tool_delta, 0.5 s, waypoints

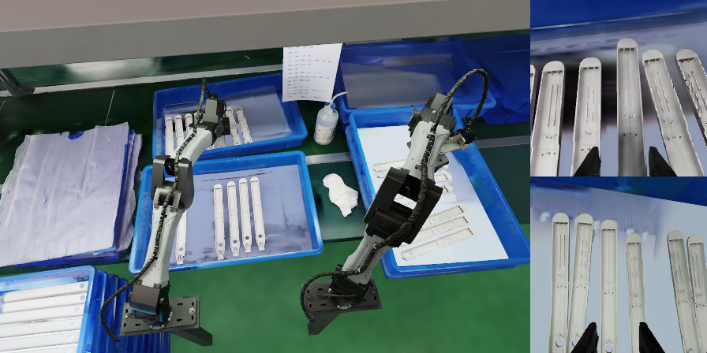R 454 728 504, 48 87 9, 21 -1 -98, 34. L -200 883 815, -7 68 73, 100 1 9, 40. Camera 939, -2 84 55, 100 2 0

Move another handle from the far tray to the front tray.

R500500500500500500501 L504503498499501499501
